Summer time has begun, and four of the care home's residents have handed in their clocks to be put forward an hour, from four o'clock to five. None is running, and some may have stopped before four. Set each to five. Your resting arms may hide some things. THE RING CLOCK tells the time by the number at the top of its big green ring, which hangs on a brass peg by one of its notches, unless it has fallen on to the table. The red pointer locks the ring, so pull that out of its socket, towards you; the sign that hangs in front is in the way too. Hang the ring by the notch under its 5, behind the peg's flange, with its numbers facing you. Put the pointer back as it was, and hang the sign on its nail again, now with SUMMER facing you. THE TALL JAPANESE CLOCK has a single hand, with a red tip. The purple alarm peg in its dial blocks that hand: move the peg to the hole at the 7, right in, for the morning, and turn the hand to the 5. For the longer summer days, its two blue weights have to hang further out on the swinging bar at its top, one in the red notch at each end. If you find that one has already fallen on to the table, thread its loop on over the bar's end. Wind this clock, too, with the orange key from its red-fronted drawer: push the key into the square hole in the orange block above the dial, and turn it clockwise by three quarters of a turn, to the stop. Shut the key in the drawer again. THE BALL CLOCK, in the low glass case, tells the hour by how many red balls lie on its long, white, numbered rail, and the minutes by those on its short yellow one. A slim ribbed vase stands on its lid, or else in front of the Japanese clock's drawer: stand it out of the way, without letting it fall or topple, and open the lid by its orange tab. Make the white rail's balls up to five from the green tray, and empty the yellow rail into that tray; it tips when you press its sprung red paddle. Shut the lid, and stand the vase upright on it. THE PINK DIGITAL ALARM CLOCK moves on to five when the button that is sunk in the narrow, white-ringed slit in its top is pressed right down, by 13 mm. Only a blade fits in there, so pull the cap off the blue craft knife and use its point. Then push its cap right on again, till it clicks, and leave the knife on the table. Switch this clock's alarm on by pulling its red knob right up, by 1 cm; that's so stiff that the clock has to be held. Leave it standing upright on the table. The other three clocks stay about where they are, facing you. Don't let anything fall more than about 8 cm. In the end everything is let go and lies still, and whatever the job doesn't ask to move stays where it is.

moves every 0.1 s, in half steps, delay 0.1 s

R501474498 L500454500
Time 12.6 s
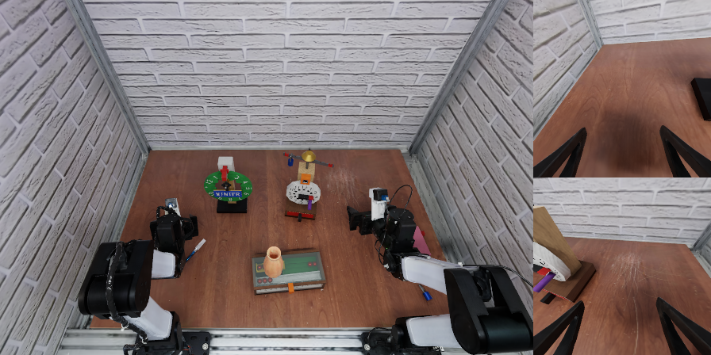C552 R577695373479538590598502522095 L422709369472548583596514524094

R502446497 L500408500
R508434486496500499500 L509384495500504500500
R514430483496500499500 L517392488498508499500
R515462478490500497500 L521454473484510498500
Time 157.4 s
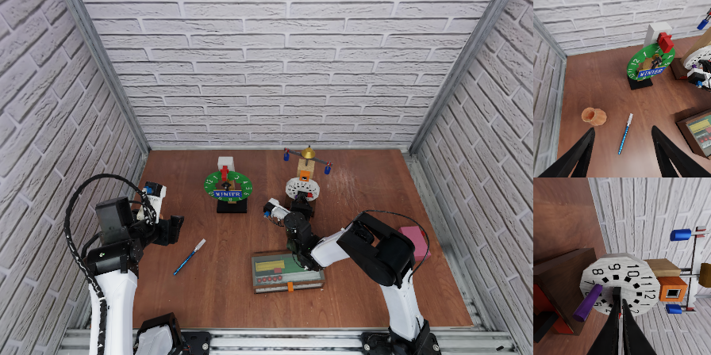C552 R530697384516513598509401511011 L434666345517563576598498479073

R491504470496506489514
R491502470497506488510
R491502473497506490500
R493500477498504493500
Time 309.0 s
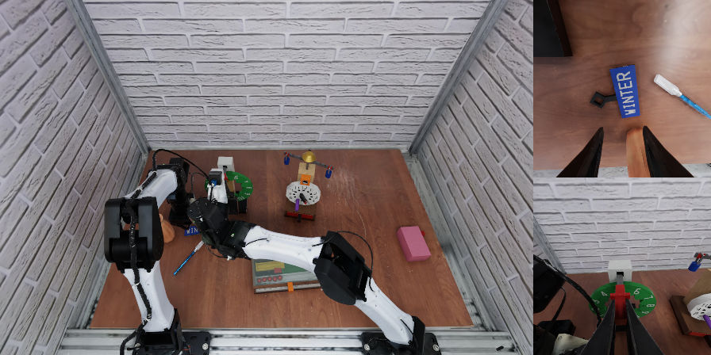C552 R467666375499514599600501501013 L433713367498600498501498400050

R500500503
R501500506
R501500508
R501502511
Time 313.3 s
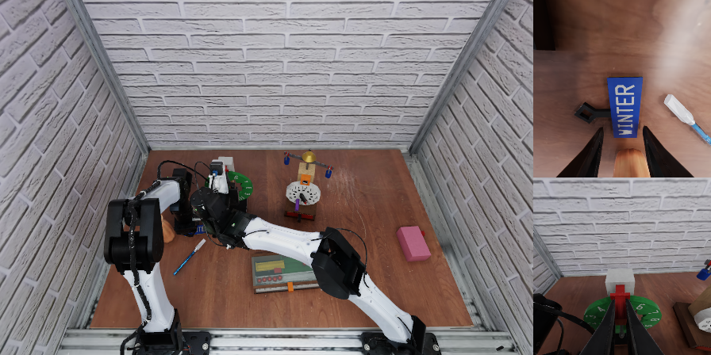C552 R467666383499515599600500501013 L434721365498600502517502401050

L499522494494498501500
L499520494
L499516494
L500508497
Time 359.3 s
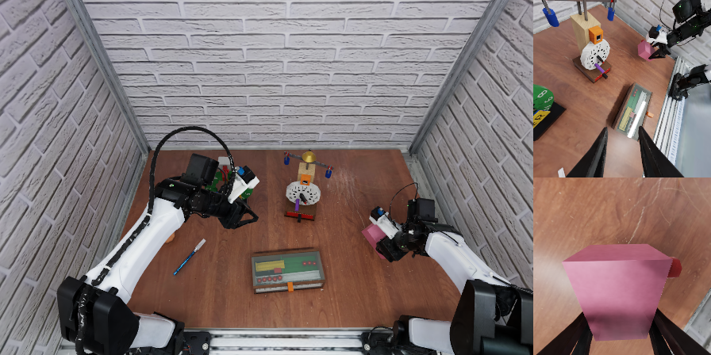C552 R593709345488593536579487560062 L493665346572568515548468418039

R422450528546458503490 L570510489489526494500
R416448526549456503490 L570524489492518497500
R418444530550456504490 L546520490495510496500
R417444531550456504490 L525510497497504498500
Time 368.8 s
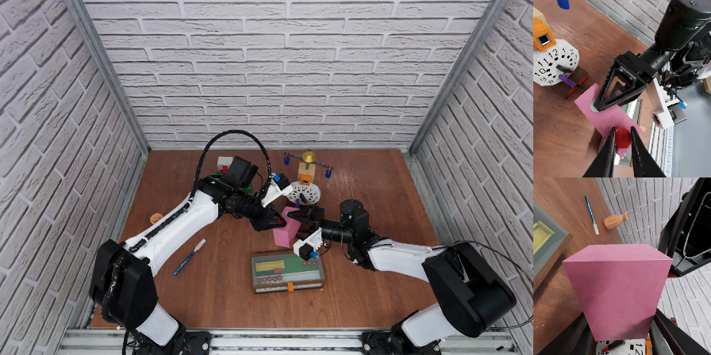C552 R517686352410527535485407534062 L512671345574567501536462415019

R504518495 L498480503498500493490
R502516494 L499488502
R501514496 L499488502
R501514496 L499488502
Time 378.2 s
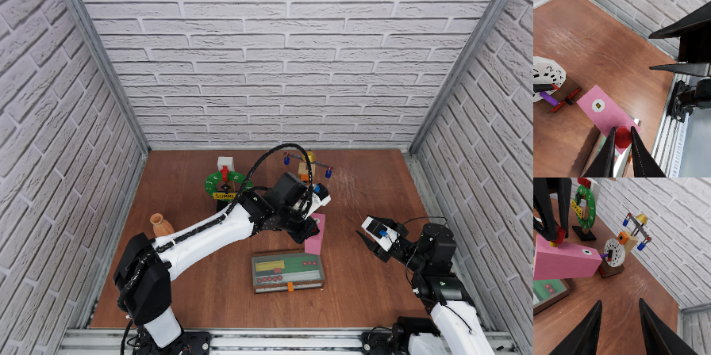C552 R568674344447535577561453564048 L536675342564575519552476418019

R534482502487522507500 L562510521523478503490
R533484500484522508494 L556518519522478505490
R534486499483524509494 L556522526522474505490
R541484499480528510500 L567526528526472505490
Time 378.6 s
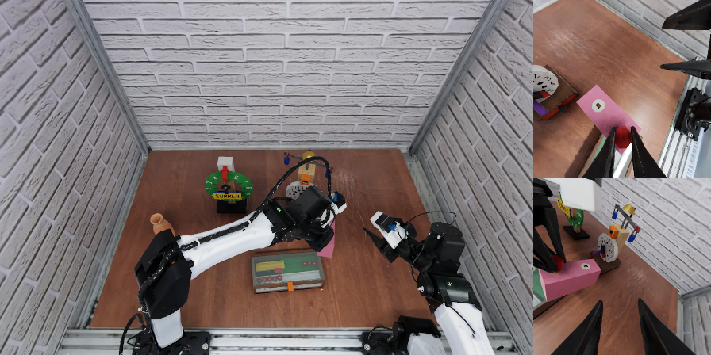C552 R573672344453539580570461560043 L546681341558577527558484420019

R534486499485524506500 L555518523524478501490
R537488498484526508500 L554520519523478503490
R542490498480528510500 L553520524524474501490
R547484499480530510500 L557518527526474503490
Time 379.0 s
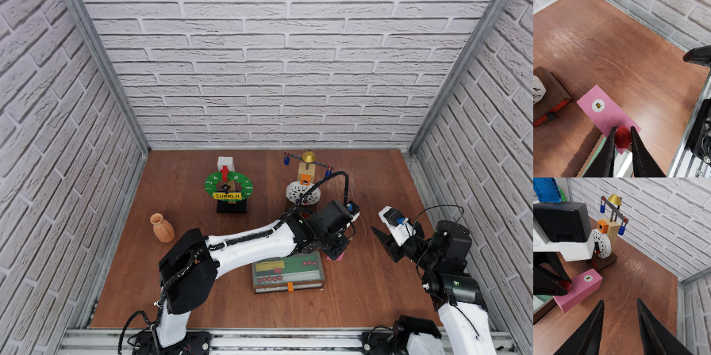C552 R578671344461543581579470554043 L555689340553577535563491423019

R552480498477534513500 L548530523524478501490
R554486496473536515500 L532536520520480500490
R542492495476528511500 L514520524518482499490
R541492494476528511500 L506518528517484498490
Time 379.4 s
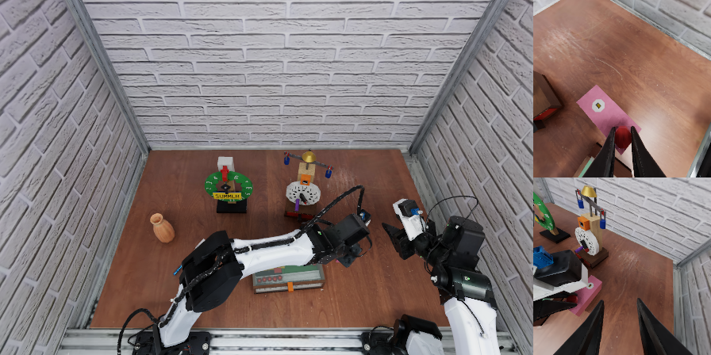C552 R586668344470549582588481543043 L562697340550577540566496425019

R537494491477526510500 L501518524517486498490
R539490493480526510500 L500522520514488498490
R531490494485520506500 L495526516512490501490
R526492493486518504500 L490524513510490503490
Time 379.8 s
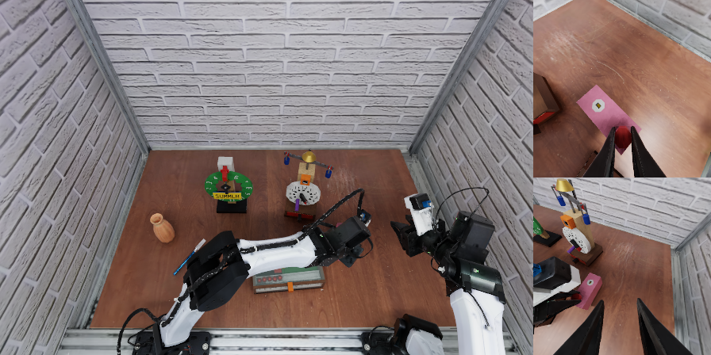C552 R590667343476555580593491534043 L564698341551575543568496427019

R525492494488516503500 L490516513510492503490
R527490495488516503500 L490510513510492503490
R525488497488516503500 L491506511510492503490
R524488496488516503500 L490506513510492503490
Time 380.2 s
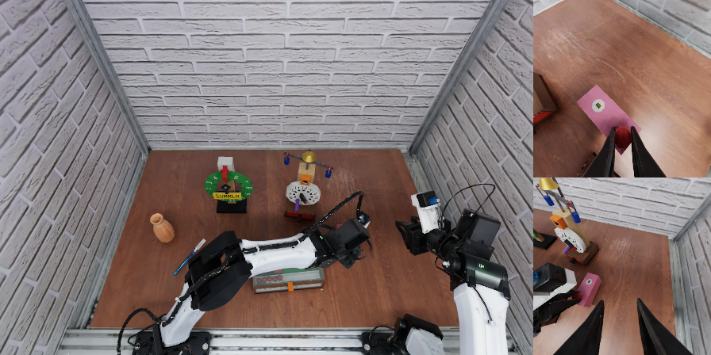C552 R593667343479559578596497528043 L564700341551575543568496427019

R524488496490516503500 L490506513510492503490
R521490496492512501500 L491506511509492505490
R514492496494508498500 L494504508508494503490
R508490496497506498500 L496500505506496502490
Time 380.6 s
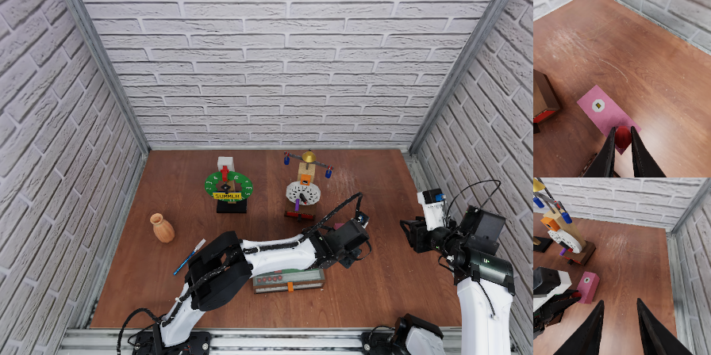C552 R596667343481562576597501523043 L563700342549574547570499429019

R507490498
R507490498
R506490499
R506490499
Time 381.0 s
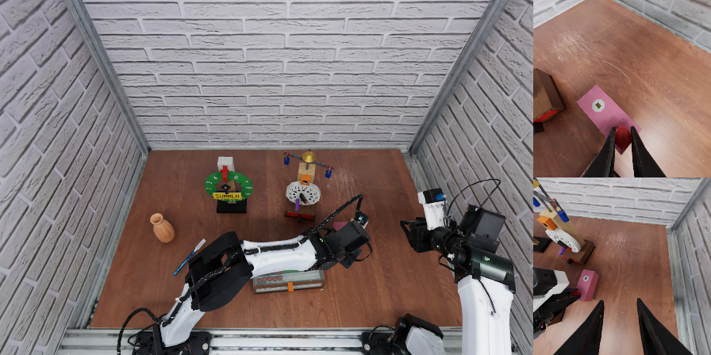C552 R596667343482563575598501522043 L563700343548573549571501429019

R503494500
hold
hold
hold
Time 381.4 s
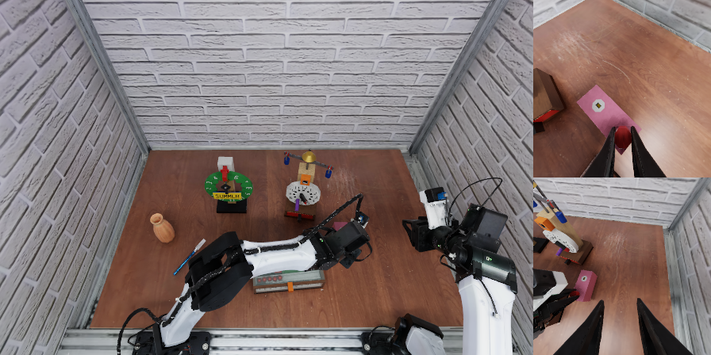C552 R597666343484564575598500521043 L563700343548573549571501429019

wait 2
L501506498
L500510500
L500516500
L501518498
L503518500
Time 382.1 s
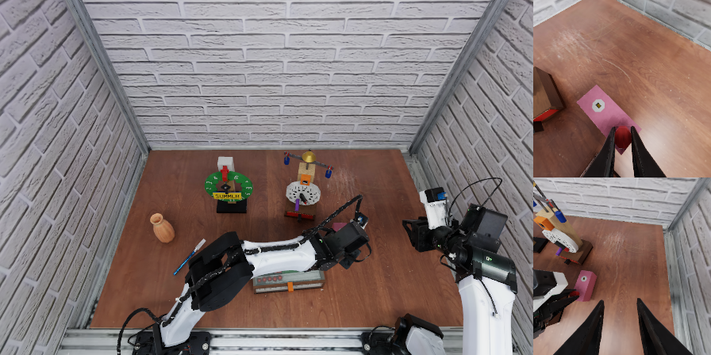C552 R597666343484564575598500520043 L562702343547573549571501429019

L504518501
L504510501
L504504501
L503502500
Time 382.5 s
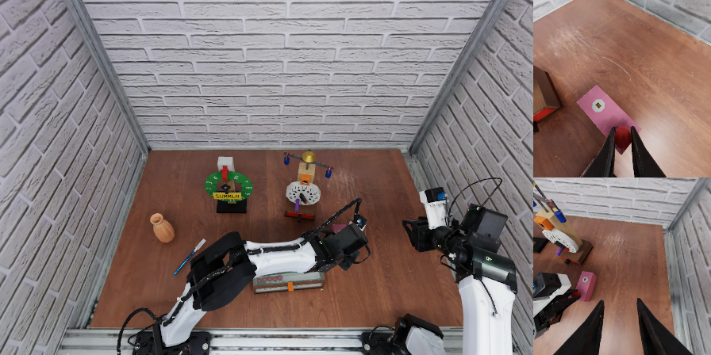C552 R597666343484564575598500520043 L562704343547573549571501429019

L503504500
hold
hold
hold
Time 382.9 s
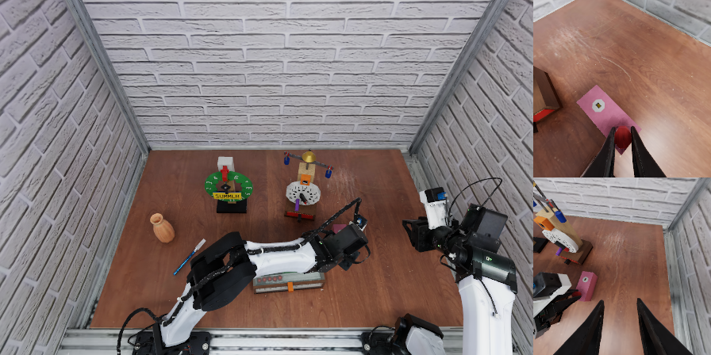C552 R597666343484564575598500520043 L563704343548573549571501429019

hold
hold
L498502499499500502521
L498502499499500502521
L498502499499500502517
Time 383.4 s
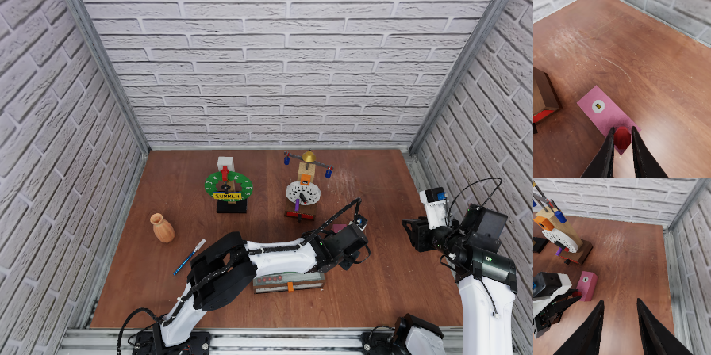C552 R597666343484564575598500520043 L564703343549571550571500430038

L492510497
L491512495495500506500
L491512495495500506500
L480488484496500505500
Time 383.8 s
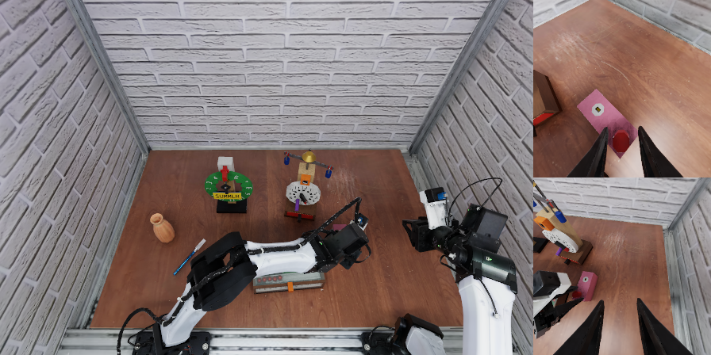C552 R597666343484564575598500520043 L564703343549571550571500430038

L470460474
L464448472
L458438472497500500500
L438452485495498503500
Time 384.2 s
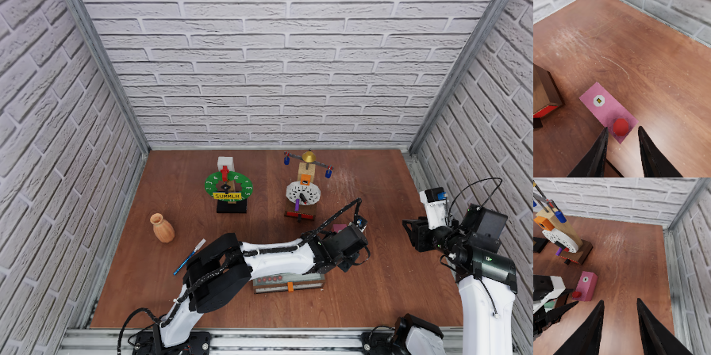C552 R597666343484564575598500520043 L560698340549573548570501429038

L418478494491496508500
L399504499484494513500
L393512507482494514500
L390510510483494512500
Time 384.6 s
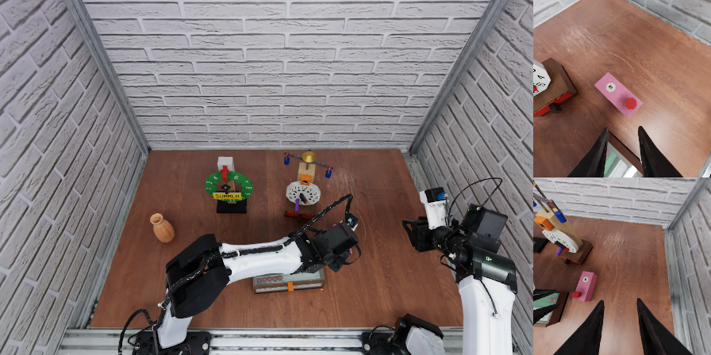C552 R597666343484564575598500520043 L549697339544577546572501430038

L421502504487498507500
L423500498487500507500
L420502498485502509500
L403508497483502512500
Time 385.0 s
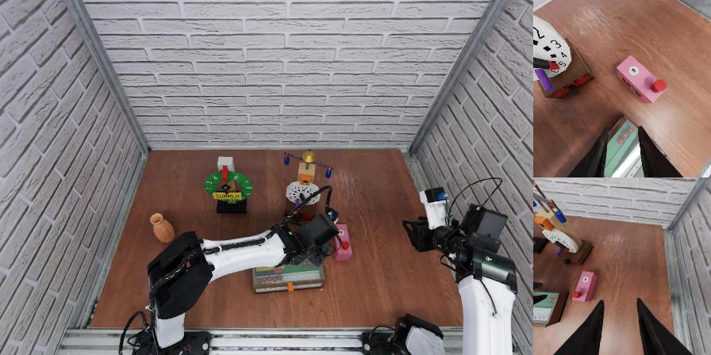C552 R597666343484564575598500520043 L537698340539581543574500432038

L422506499487500510500
L421506497485502509500
L418508494485502509500
L401512493483502512500
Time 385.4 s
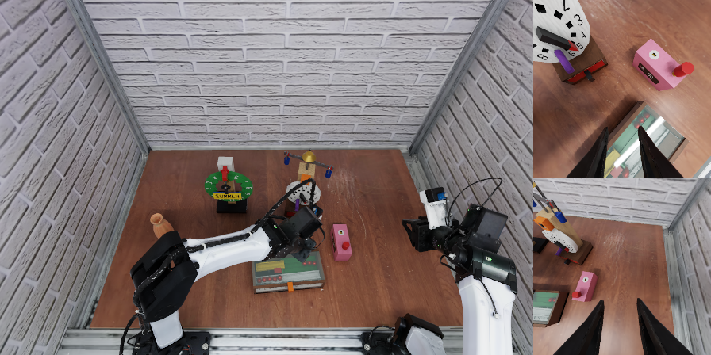C552 R597666343484564576598500520043 L526699342535586538575499434038

L420506495487502510500
L421506494485502509495
L418510491484504510495
L402514489481502511500
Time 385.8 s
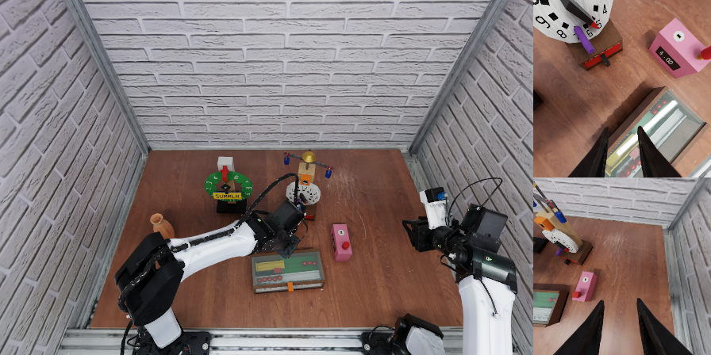C552 R597666343484564576598500520043 L514700344530589534576499435034

L421508491485502509500
L423508488485502509500
L420510485484504510500
L404514486481504511500
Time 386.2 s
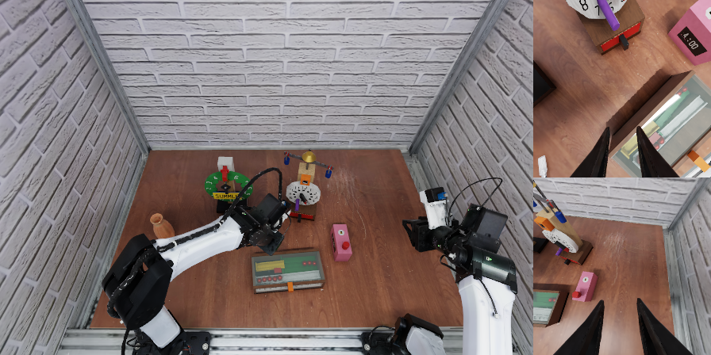C552 R597666343484564575598500521043 L502701345525592530577500437034

L421512487483502509500
L423510485483504509500
L421512481483504509500
L408512481480504510500
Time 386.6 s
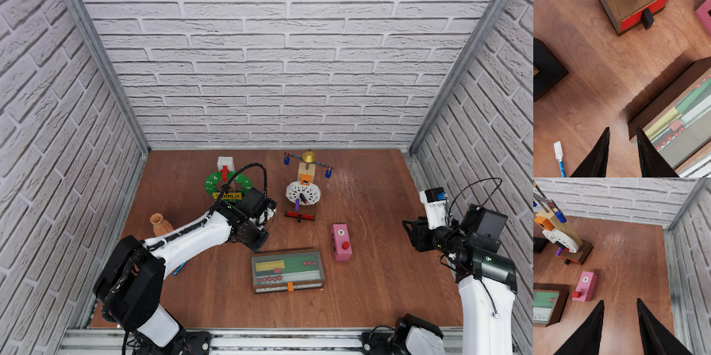C552 R597666343484564575598500521043 L490702347520595525579500438034

L422510482484502508500
L426510480484504508500
L422512477481506508500
L410512478480504510500
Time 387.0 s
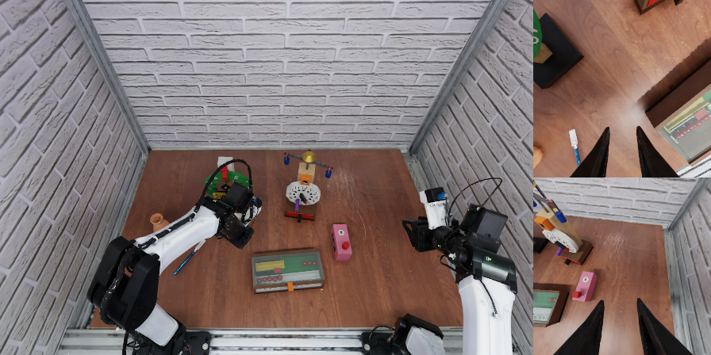C552 R597666343484564575598500521043 L479703349515597521580501440034

L426510477482502506500
L430510476482504506500
L425510476482506506500
L412512479478504508500
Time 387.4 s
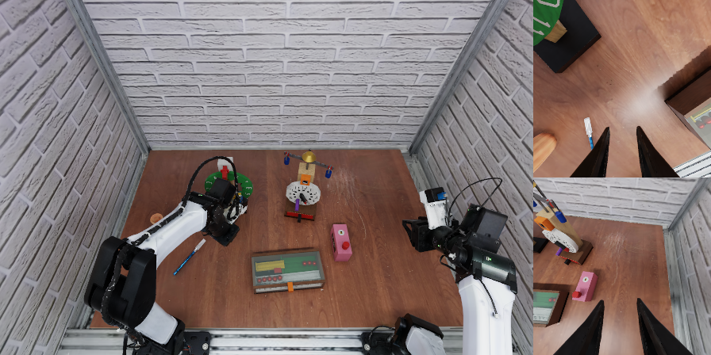C552 R597666343484564575598500521043 L466704349510598516581502441034

L430510478482504506500
L435512479479504507500
L434512484479504507500
L427512486479502507500
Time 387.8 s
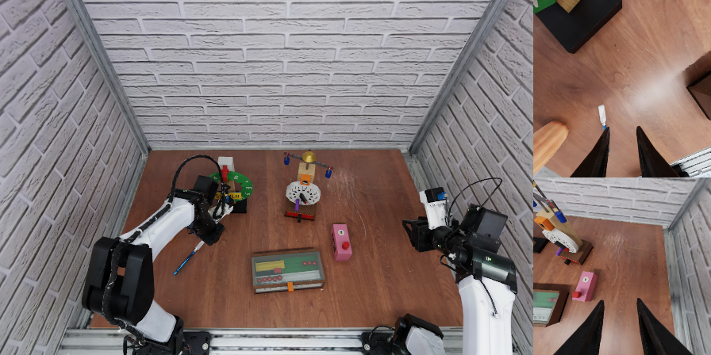C552 R597666343484564575598500521043 L455705350506599510581501442034

L430510486481502508500
L458506482485504506500
L468510482486506504500
L469512481486504502500
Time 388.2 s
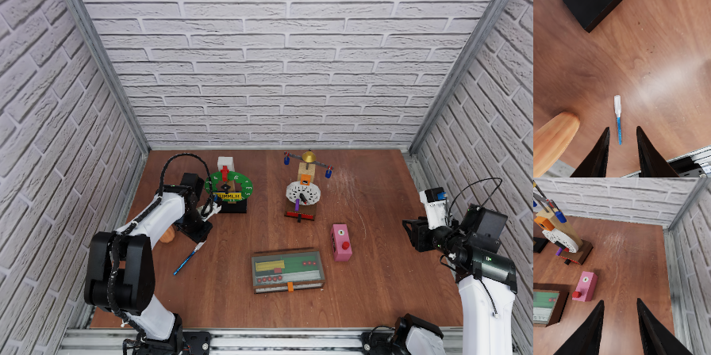C552 R597666343484564575598500521043 L447706350502600506581502442034

L468514482486502502500
L477518484489500501500
L488518483490502500500
L494520485491502498500
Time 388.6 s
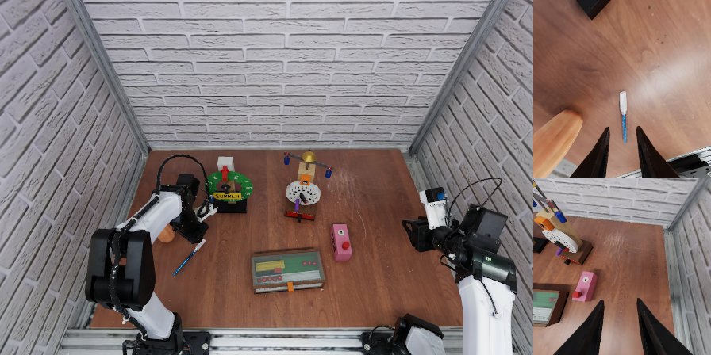C552 R597666343484564575598500521043 L443708350500600504581502442034

L494524485491500498500
L494530482491500498500
L493530479491498498500
L493526479491498498500
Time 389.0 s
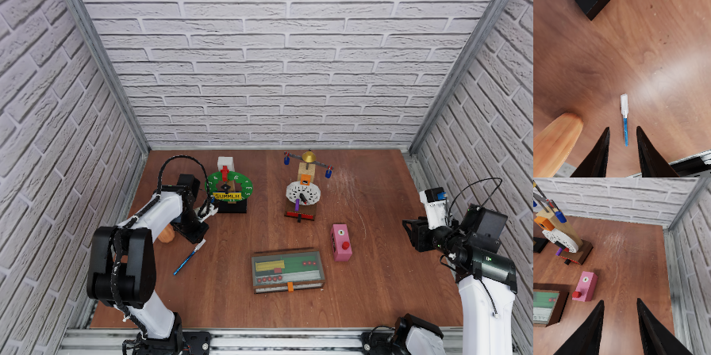C552 R597666343484564575598500521043 L443710351500600504581502441034

L495518481491498498500
L495514481491500498500
L495514478491500498500
L495514478491498498500
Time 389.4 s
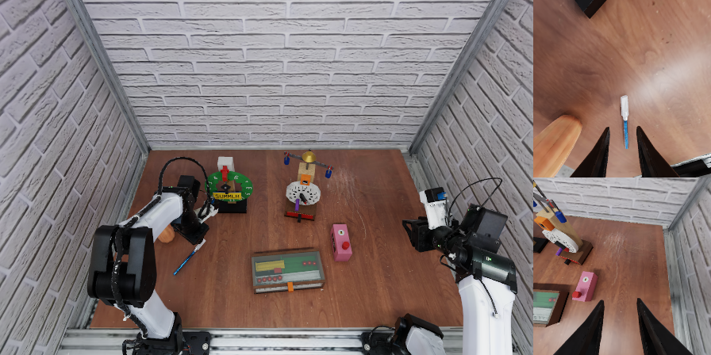C552 R597666343484564575598500521043 L443711351500600504581502441034

L495514478490498500500
L495512481491498498500
L498508486493500499500
L500504487
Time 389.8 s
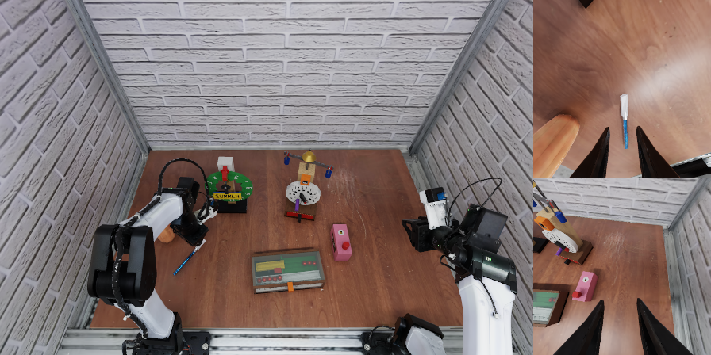C552 R597666343484564575598500521043 L442713349500600502581501442034

L502500491
L503500492
L502500494
hold
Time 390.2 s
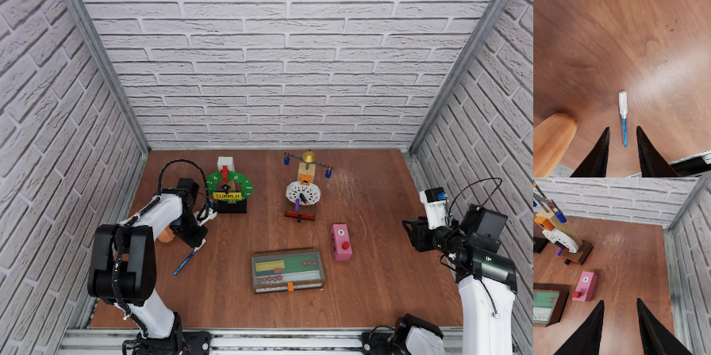C552 R597666343484564575598500521043 L442713348500600500581500442034

hold
hold
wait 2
L500516503501498498500
L502530504501496498500
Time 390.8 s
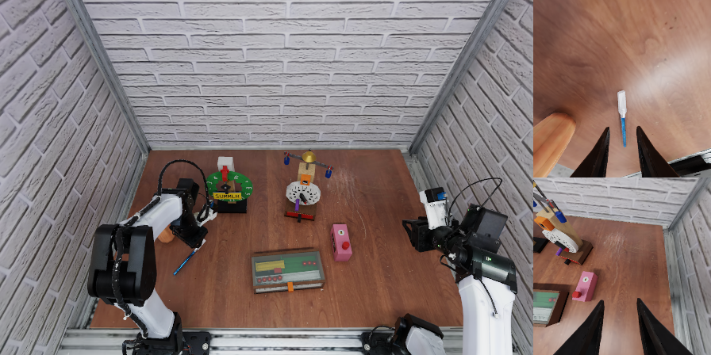C552 R597666343484564575598500521043 L442713348500600499581499442034

L502540507503494500500
L502530514506494499500
L501522518507494501500
L501518521508494499500
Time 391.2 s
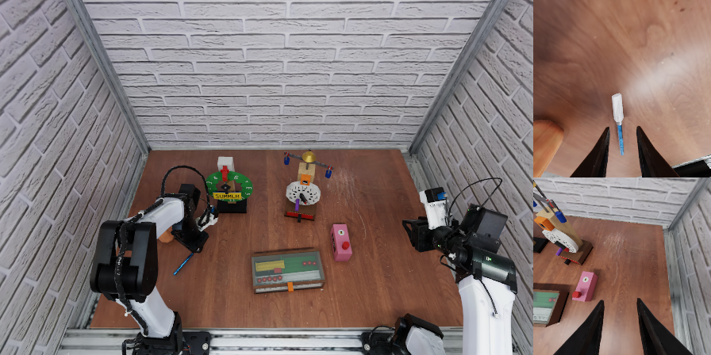C552 R597666343484564575598500521043 L442718346501600498581498442034

L501520518506496499500
L502518514506496499500
L502516514506496499500
L502516514506496499500
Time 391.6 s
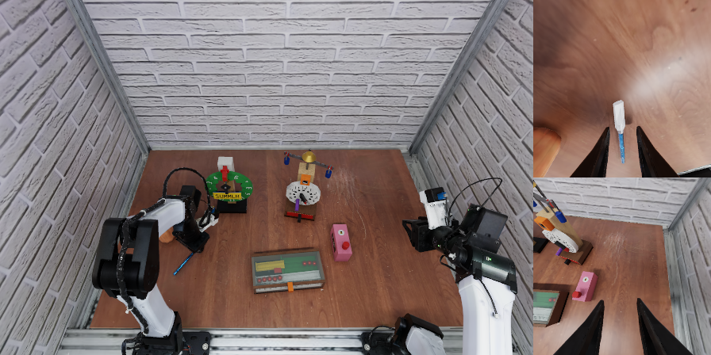C552 R597666343484564575598500521043 L442721347501600498582498442034

L502518514506496499500
L500516513506496499500
L500510513506496499500
L502506514506496499500
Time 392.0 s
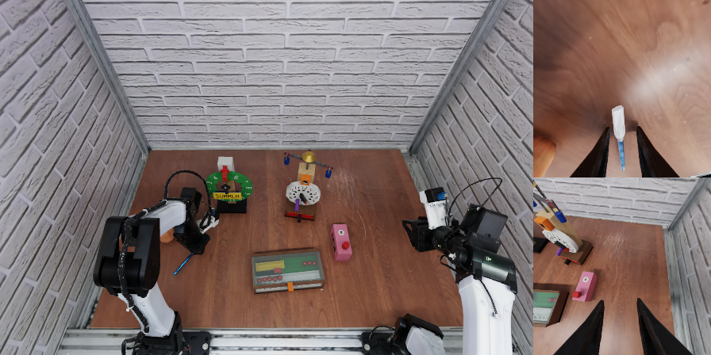C552 R597666343484564575598500521043 L442723347501600498582498442034

L502504514504496501500
L500502513504496501500
L499502512504496501500
L499500512504496501500
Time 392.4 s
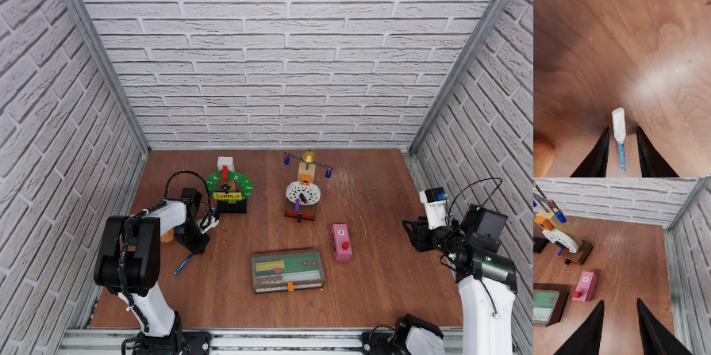C552 R597666343484564575598500521043 L442724347501600499582498442034

L500500510
L499500507
L498500506
L498500506
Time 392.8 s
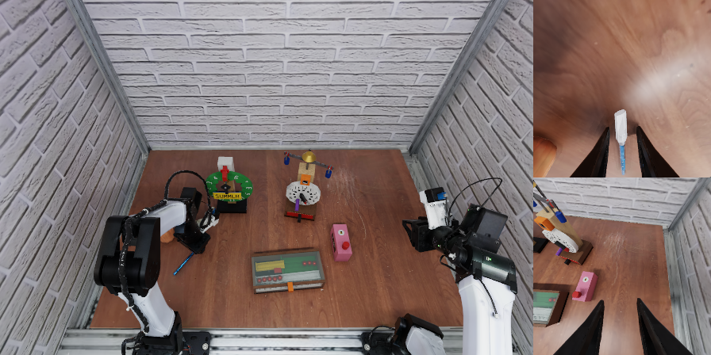C552 R597666343484564575598500521043 L443724348501600500583499444034

L499500504
L499500504
L499500504
L499500504
L499500504
L499500504
L499500504
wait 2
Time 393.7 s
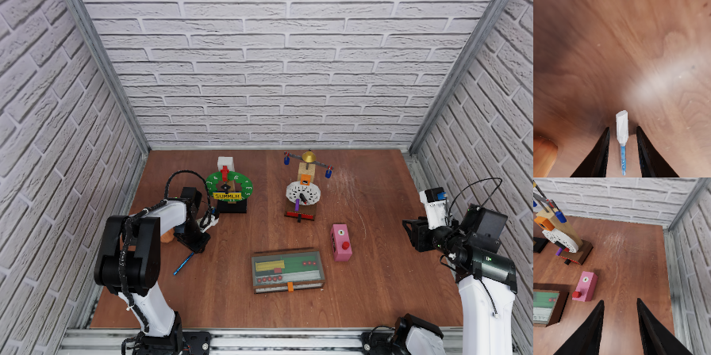C552 R597666343484564575598500521043 L442724348501600500583499444034

hold
hold
L500500500500500500467
L500500500500500500467
L500500497498500499488
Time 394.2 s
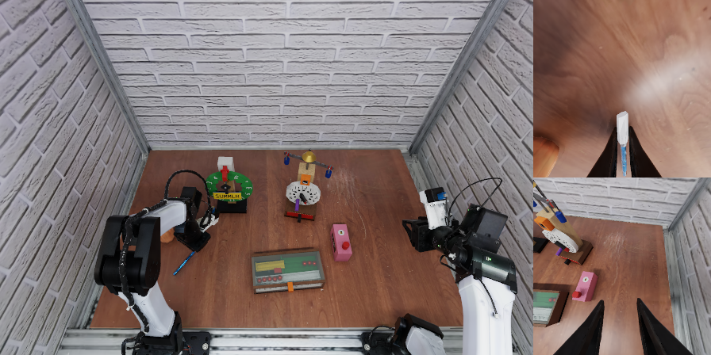C552 R597666343484564575598500521043 L442724349500600501583500444012

L501500496498500499490
L502500494498500499490
L502500494498500499490
L501500496
L501500496
L501500496
L502500494
L502500494
L502500494
L501500496
L501500496
L501500496
L502500494
L501500496
L501500496
L501500496
R476498491505490491500 L504470495
R450496483509480482500 L505440494
R450496483510480480500 L503432500
